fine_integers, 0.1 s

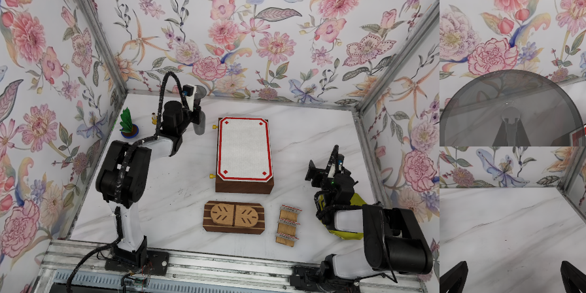R 375 -322 95, 95 -7 -30, -7 -100 3, 94. L 556 174 196, 94 -31 -14, -31 -95 0, 7. Camera -101 41 899, 54 4 -84, 9 -100 2
37479,-32156,9508,24870,-612,18157,9360,55552,17417,19554,21919,-3481,19117,723

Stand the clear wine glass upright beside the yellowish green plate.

37483,-32156,9517,24867,-613,18161,9360,55443,17381,21390,22051,-3478,18786,0
